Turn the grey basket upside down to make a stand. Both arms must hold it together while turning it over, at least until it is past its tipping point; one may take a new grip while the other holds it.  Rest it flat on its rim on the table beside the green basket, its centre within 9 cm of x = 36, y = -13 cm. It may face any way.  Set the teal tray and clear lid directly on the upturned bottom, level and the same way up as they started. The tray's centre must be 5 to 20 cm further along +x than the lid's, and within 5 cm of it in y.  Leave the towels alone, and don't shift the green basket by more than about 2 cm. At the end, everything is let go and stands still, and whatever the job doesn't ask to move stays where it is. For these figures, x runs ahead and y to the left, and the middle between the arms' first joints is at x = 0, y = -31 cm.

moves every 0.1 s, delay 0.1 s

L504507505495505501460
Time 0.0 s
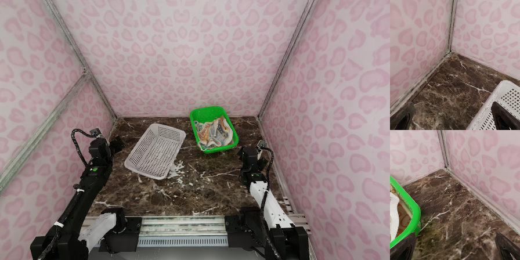C551 R583682362546543578582512445097 L393661366466535587590484542097

L507515511489510503460
L510521515484515503470
L511518517483518504490
L513510516486520503495
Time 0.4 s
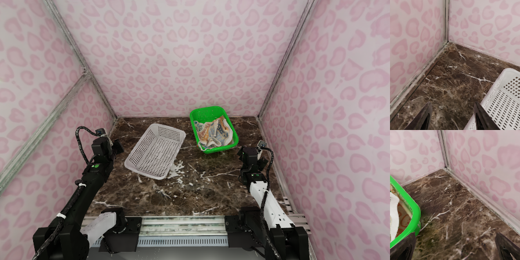C551 R583682362546543578582512445097 L395670370474549583593490535049

L515508515487522503500
L516510514487523502500
L516512513487523501500
L517511511487524500500
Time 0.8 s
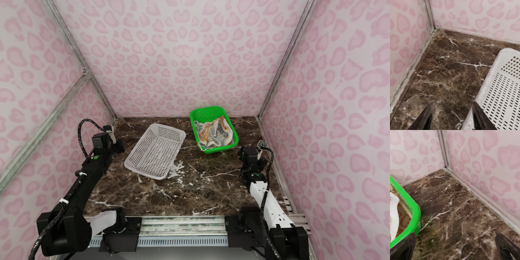C551 R583682362546543578582512445097 L398675374490562578598494517049

L517510509488524498500
L517507508489524497500
L516506506490523496500
L514502504493519496500
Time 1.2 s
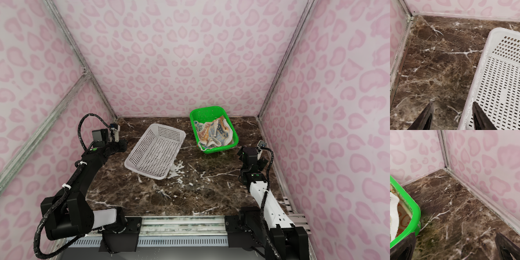C551 R583682362546543578582512445097 L402680377507572569600492498049

L514500503494518495500
L513499502495517495500
L512498503496517494500
L510498502497513495500
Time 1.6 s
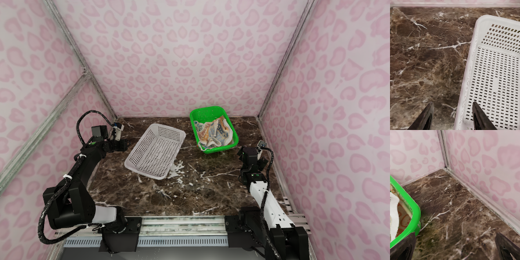C551 R583682362546543578582512445097 L404682377520576562598486485049

L510497502497514493500
L512495503497516492500
L510494504497516491500
L509494501498512493500
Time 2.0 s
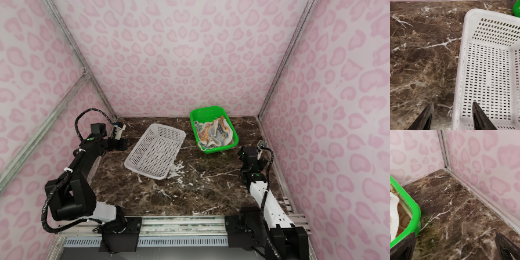C551 R583682362546543578582512445097 L406683379532577556594479475049

L508495499499508495500
L507494498500506497500
L504494500501504498500
L503493501502503498500
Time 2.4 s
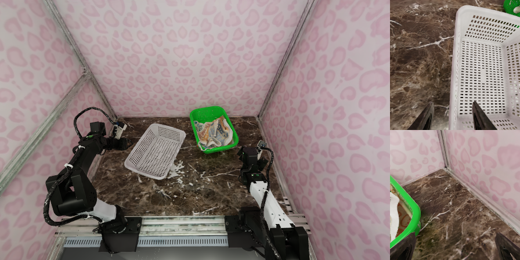C551 R583682362546543578582512445097 L407684378536577553593476471049

L503493502502503498500
L502494502501502499500
L500495502
hold
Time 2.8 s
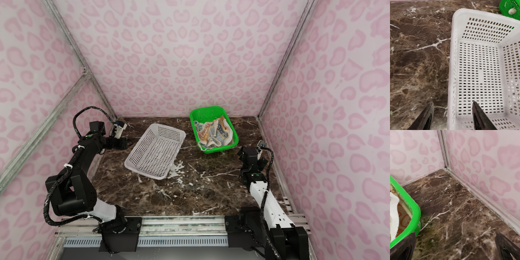C551 R583682362546543578582512445097 L408681379538575553592476468049

L500502499
L500503499
hold
hold
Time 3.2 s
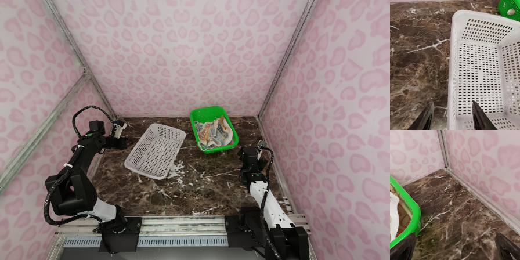C551 R583682362546543578582512445097 L408681379539576553591475468049

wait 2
L506511508500501500500
L513522517
L512521517
L515524520501501500500
L513525523
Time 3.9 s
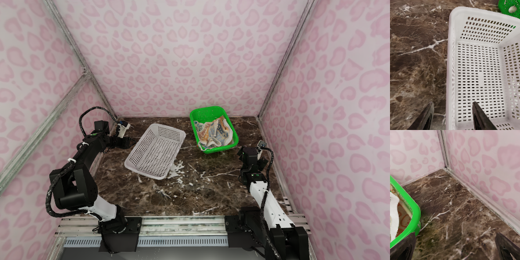C551 R583682362546543578582512445097 L412687383541576550590474466049

L510521520
L509525518
L507523515501498502500
L506522515502498502500
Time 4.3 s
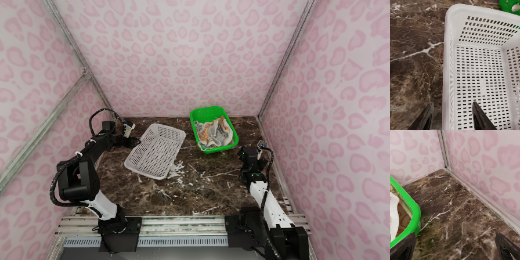C551 R583682362546543578582512445097 L415694388542575551590473465049

L505520512501498502500
L504518510501497502500
L503515510501497502500
L503514508501497502500
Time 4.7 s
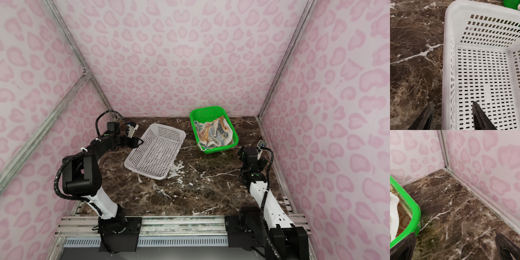C551 R583682362546543578582512445097 L417698391542575551590474465049

L503514506500498502500
L503513505500498502500
L503513505
L502513505500498502500
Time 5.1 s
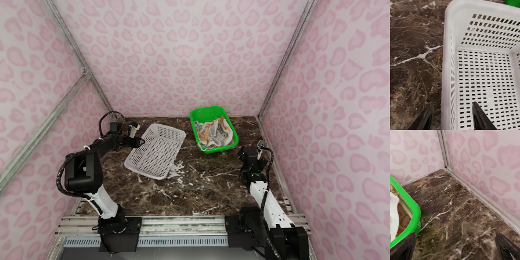C551 R583682362546543578582512445097 L418701393542575551590474465049

L502511504501498502500
L501509503500498502500
L500507502500498502500
L500506501
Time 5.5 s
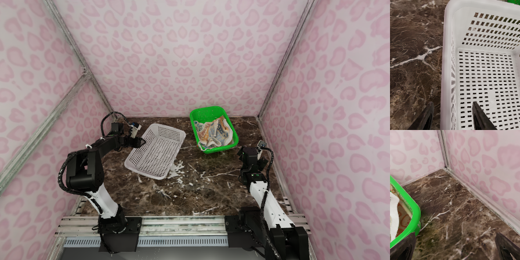C551 R583682362546543578582512445097 L418703394542575551590474465049

L500505501
L500504501
L500504500
L500504499
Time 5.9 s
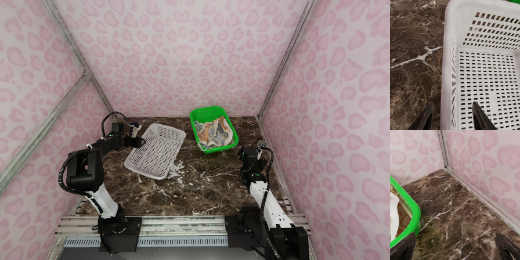C551 R583682362546543578582512445097 L418703394540576552590475465049

L499503499
hold
hold
L500500500500500500460
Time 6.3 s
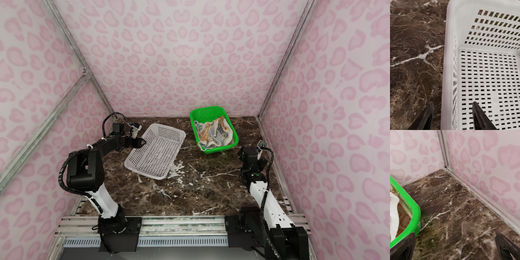C551 R583682362546543578582512445097 L418704394539576552591476466049

L501500500500500500460
L501501499500500500471
L501500499500500500490
L500501499501501500491
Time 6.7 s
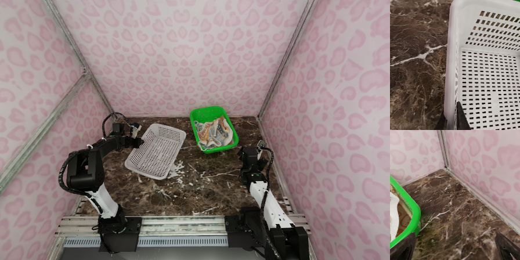C551 R583682362546543578582512445097 L418704394540576552591474468010

L499501500501501502492
hold
L498501500501501503492
L498500500
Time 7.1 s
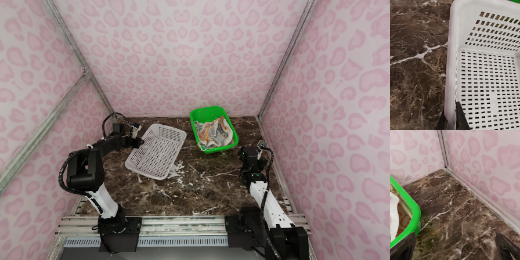C551 R583682362546543578582512445097 L419704394541575552591473467009

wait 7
L501494487501500502492
L504487474501498502492
L506483466500497502492
L507485462499493501492
L506490460498489499492
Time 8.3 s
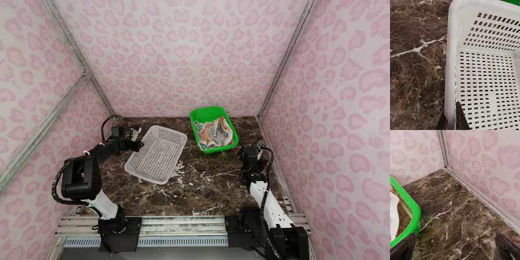C551 R583682362546543578582512445097 L421700385539575554591477466009

L506494459498487498492
L506496460497484497492
L505497461498482496492
L504498462497481496492
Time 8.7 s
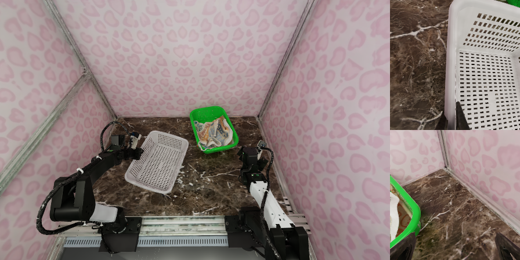C551 R583682362546543578582512445097 L424699371533575557594480473009

L504499461497480495492
L504499461497480495492
L503500460496480495492
L504502458496480495492
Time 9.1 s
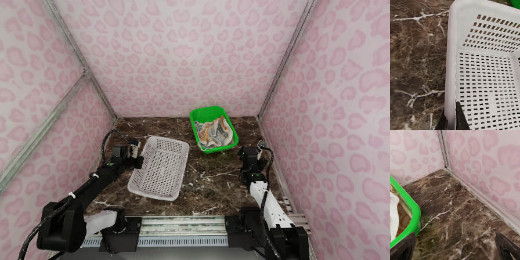C551 R583682362546543578582512445097 L427698358525574562597481484009

L504504458495480494492
L503506460495480494492
L499505471494482494492
L497509476494484494492
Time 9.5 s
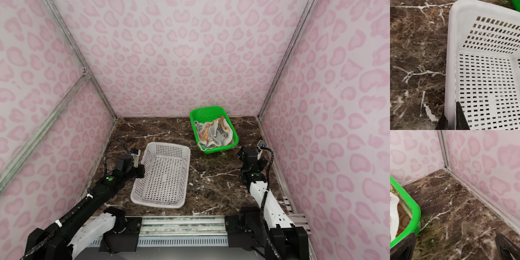C551 R583682362546543578582512445097 L431698347519573566598481492009

L497511478494486494492
L498513477494487494492
L498513479494488495492
L497512482493489496492
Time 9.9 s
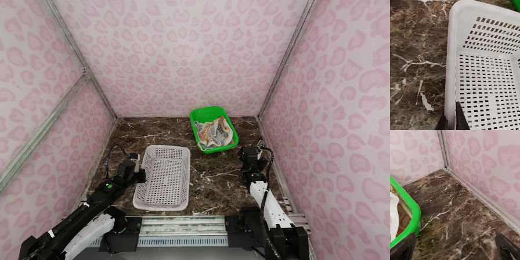C551 R583682362546543578582512445097 L432699342518572567598479497009

L496512483493490497492
L495512484493490498492
L495513483493491498492
L494514483493491498492
